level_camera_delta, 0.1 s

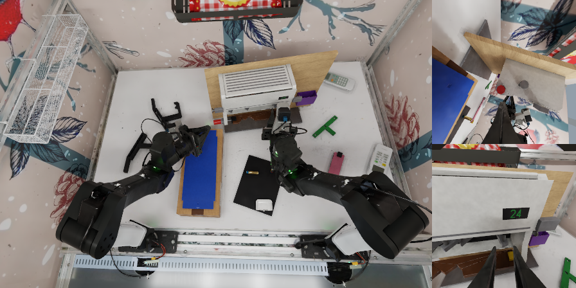R 145 674 396, 4 6 100, 100 -1 -4, 26. L -87 710 363, 70 21 69, -5 -94 34, 0. Camera 853, -7 92 39, 100 8 0

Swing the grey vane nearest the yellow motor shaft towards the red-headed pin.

R495490520502499501500
